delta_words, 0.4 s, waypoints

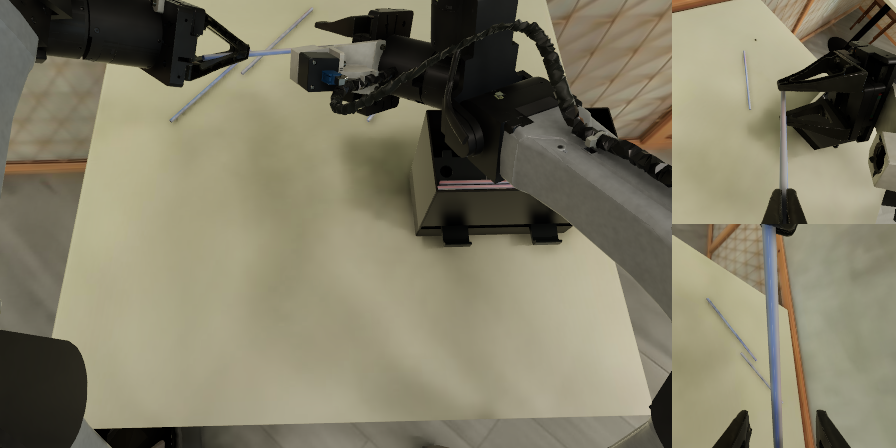R -4 414 387, -76 33 55, 8 -80 60, 41. L -92 369 339, 73 58 36, 64 -40 -66, 5. Camera 654, 2 92 38, 100 -2 0

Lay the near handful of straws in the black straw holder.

R left 8 down 6 away 2 tipnear 1 ccw 1 close 37 L down 2 away 1 tipaway 0 close 2
